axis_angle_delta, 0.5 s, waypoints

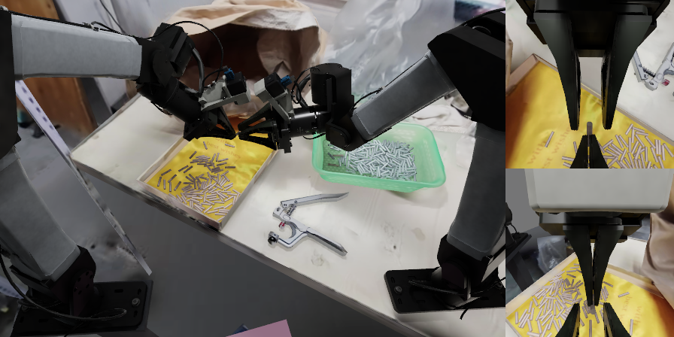R 295 32 121, 1 98 -19, 100 -1 -1, 23. L 295 61 113, -1 -70 -71, -100 -1 2, 3. Camera -141 40 554, 62 -4 -79, -5 -100 1

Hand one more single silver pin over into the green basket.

right position: 0.0 0.0 0.0; rotation: -0.87 0.49 -0.01 0.7; gripper: 0.0
left position: 0.0 0.0 0.0; rotation: 0.45 -0.07 -0.89 0.4; gripper: 0.0
